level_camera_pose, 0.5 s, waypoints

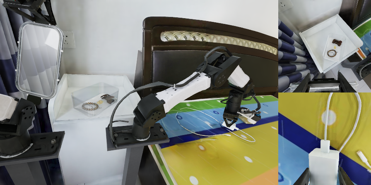R 566 398 563, 25 97 -2, -60 14 -79, 46. L -268 16 412, 18 71 68, 97 -2 -24, 45. Camera 440, 6 45 89, 99 -14 0
R641599391525597498440514421046 L433504353518571568597498476045

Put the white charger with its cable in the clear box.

R624571395525597499448512415028 L433503353517570569597500476027
